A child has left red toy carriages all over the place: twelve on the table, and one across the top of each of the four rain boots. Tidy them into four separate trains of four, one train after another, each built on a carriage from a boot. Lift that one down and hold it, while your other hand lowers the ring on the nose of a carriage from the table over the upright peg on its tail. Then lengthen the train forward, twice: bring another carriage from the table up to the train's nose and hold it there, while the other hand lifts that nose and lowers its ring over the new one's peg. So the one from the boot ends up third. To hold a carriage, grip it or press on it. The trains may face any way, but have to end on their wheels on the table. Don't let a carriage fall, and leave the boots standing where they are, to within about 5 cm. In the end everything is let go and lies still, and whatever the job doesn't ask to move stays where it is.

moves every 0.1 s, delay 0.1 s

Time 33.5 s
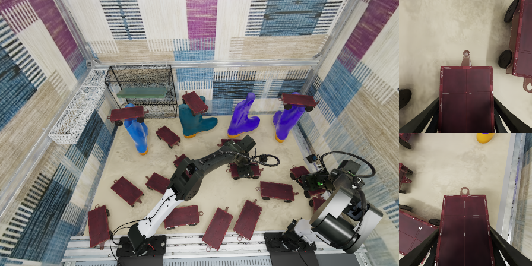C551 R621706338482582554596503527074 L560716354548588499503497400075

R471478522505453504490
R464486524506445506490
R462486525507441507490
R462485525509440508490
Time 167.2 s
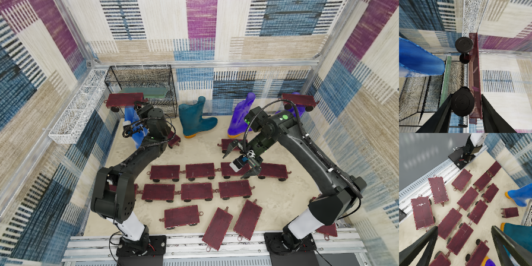C551 R526655326440576476435472571092 L430638391435491576500401488045

L589463490518556505490
L592464483518557506490
L593479478516555506490
L592491475513553506490
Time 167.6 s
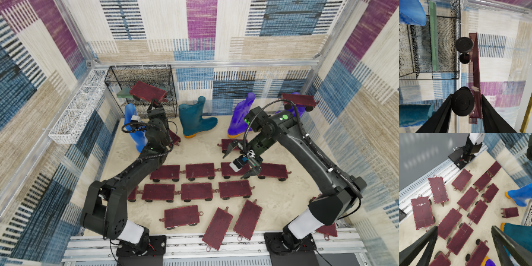C551 R526655326440576476435472571092 L452634390482480596497402479045

L588508472509550507490
L584518469506548507490
L577524463505546505490
L573527459504545505490
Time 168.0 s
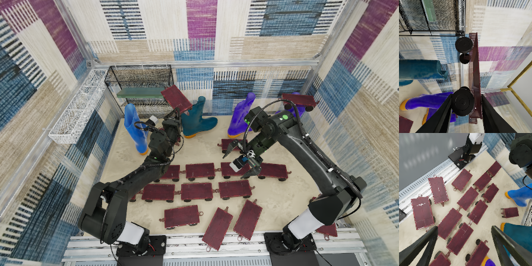C551 R526655326440576476435472571092 L475643384530481594496402481045

L568533453503544504490
L564536448501543504490
L558535440501543503490
L552531435501543502490
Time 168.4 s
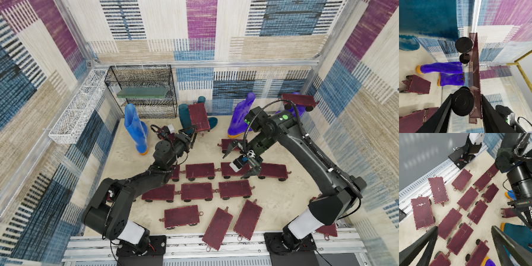C551 R526655326440576476435472571092 L493660371566489574497401488045

L544528430501543501490
L539528425500542501490
L531527420500542501490
L525525417499542500490
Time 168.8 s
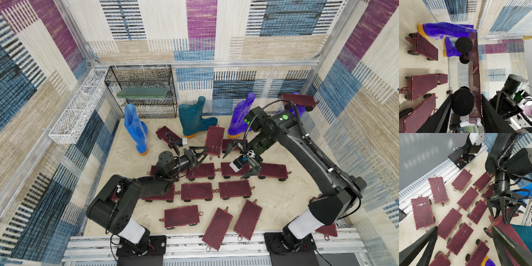C551 R526655326440576476435472571092 L503673355588496548498400495045

L516522417499541499490
L510521417499541499490
R498504498498500499500 L505513430500534498490
R496508497496499498500 L502506443500528498490
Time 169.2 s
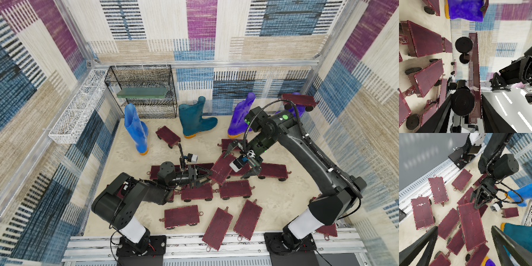C551 R526655326440576476435472571092 L508686329600501506500400504045

R488525490488500493500 L502498465502518497490
R481540483480500489500 L502494480502511497490
R479543480479500488500 L503494489502506498490
R482536485482501489500 L503496493501504499490
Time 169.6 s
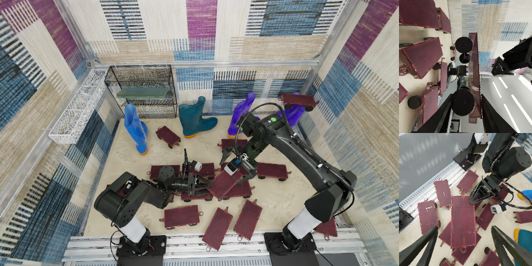C551 R522664322447577464433487573092 L508687319599499489500400504045

R489518492490502494500 L503496494
R494506496495502498500 L503496495
R497499497 L502496497
R498498498 L501497499
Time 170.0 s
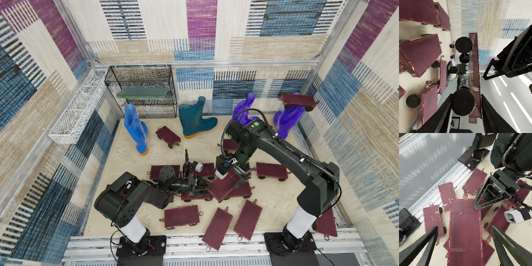C551 R519671320452576456433501574092 L508687318599499487500400503045

R498498498 L501497500
R498498498 L501497500
R498498498 L501497501
R498498498 L500497501
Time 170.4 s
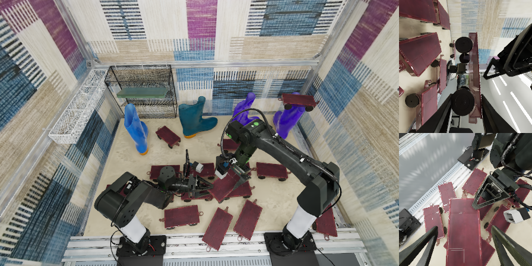C551 R519671320452576456434501575092 L509687317599499486500400504045

R498498498 L500497501
R498499498 L500497501
L500497502
L500498502
